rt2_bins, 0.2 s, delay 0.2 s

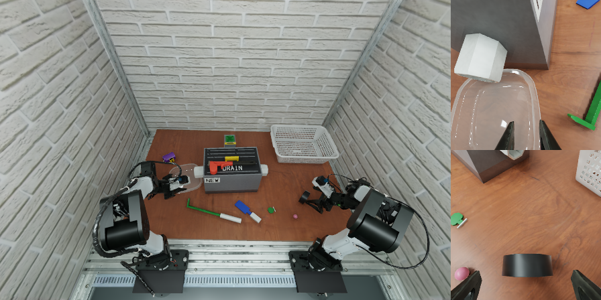R 257 -351 85, 50 58 -65, 76 -65 0, 94. L 294 263 88, 39 -64 -67, -92 -24 -31, 26. Camera -140 71 865, 65 -1 -76, 0 -100 2

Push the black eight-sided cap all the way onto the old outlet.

0 131 130 116 128 128 128 4 128 128 128 128 128 128 184
